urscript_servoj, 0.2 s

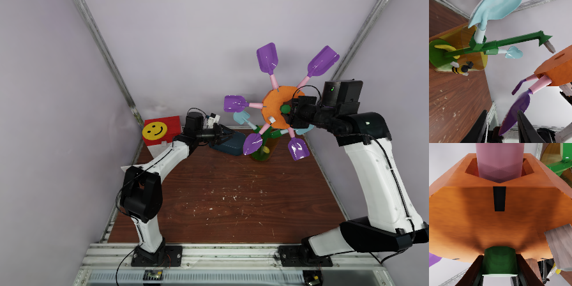R joints 11 90 119 -55 -7 100, 414 -200 442, 84 29 -46, -50 8 -86, 32. L joints -21 109 89 0 55 -61, 434 -10 282, 20 -96 -18, -16 -22 96, 36. Camera -49 63 800, 64 1 -77, 0 -100 -1
servoj([0.1953, 1.5716, 2.0732, -0.9558, -0.1232, 1.7379]) # right
rq_move(167) # right
servoj([-0.3602, 1.8974, 1.5555, 0.0023, 0.9659, -1.0695]) # left
rq_move(156) # left

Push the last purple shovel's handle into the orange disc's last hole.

servoj([0.2085, 1.5726, 2.0509, -0.9246, -0.0847, 1.7573]) # right
rq_move(255) # right
rq_move(154) # left
